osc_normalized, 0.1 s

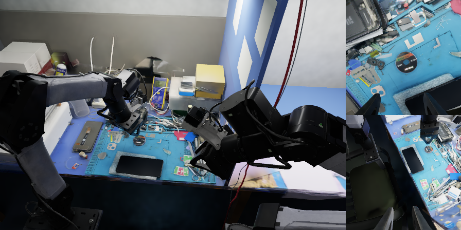R 81 -84 267, 25 65 -72, 93 -38 -1, 28. L 307 154 90, 21 -11 -97, -47 -88 0, 62. Camera -245 -62 709, 72 8 -69, 11 -99 0

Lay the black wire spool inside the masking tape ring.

[0.000, 0.000, 0.000, 0.000, 0.000, 0.000, 0.39, 0.002, 0.000, 0.003, 0.000, 0.000, 0.000, -0.35]
